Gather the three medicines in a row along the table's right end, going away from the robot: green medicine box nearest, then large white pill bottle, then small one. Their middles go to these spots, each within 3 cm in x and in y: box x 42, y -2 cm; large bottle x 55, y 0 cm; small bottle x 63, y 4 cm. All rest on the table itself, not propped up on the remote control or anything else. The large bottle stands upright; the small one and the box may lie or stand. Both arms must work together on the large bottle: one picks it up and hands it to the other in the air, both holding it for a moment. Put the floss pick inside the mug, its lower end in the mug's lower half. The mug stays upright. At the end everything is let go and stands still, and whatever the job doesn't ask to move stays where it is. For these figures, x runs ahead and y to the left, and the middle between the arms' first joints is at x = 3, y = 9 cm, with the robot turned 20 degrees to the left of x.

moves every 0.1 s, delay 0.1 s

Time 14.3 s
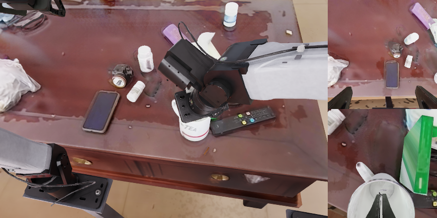C555 R510623336488588546596499528006 L431570366509588547598500482092

hold
hold
hold
R501500500499500500514 L504505503501504499500
R501500500499500500509 L509510507502509498500
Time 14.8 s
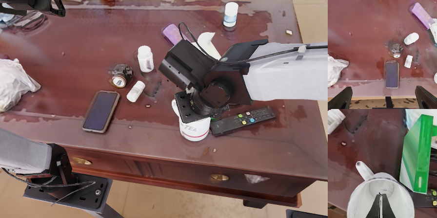C555 R510623335488588546596499528011 L431570367509588547598500482092

R500485501 L516517511504515496500
R499471502 L522520512506521494500
R497456511505495506506 L526522512506524493495
R495448520511490512506 L527521511506526492495
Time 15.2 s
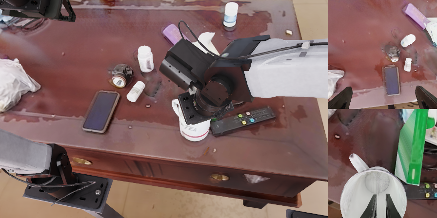C555 R513621334491590543596496528016 L435577371517585549595498470091

R500459522514485514512 L527520511507526492500
R507475523514482513509 L527521512507526492500
R513496516511480508513 L527523513506526492500
R512505513510478506509 L527524514505527491500
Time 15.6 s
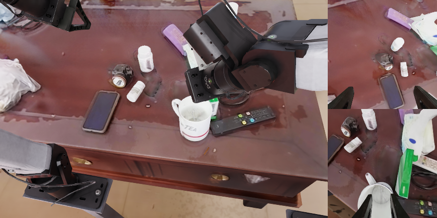C555 R513607342468576557591508540033 L443585377536579549583495445088

R510505512511476506512 L527525513505527491495
R509501511512476507509 L527524513506527491495
R508500510512475508513 L527523513507526491500
R507500509512475509509 L527523513507527491500
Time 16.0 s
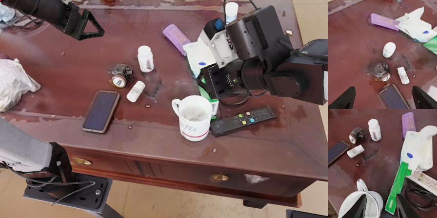C555 R518607348451563560582510556050 L450593383553574541567494426083

R506500508513474509512 L528523511507527491500
R505500507513474510509 L529523511508527490500
R504499506513473510512 L529522512508527490495
R504503506512473510509 L531522511508528490495
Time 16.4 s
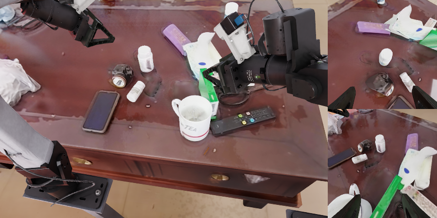C555 R522605353435548559571508570064 L455602387564569532551493414082

R504508505511473510513 L533521513510528490500
R505509504511473510509 L534516518513527489500
R504508501509476509509 L531512516512521491500
R503507498508478508505 L528511512510515492500
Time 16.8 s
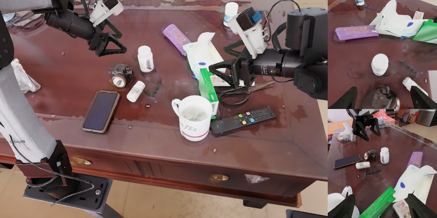C555 R526604359418530549552503585081 L464615391576563515525494403079

R500505496505484505500 L519502507508510494500
R500504495502489503500 L513496504505506495500
R499502497501493502500 L508493503503504495500
R501502500501495501500 L507493504503503496500
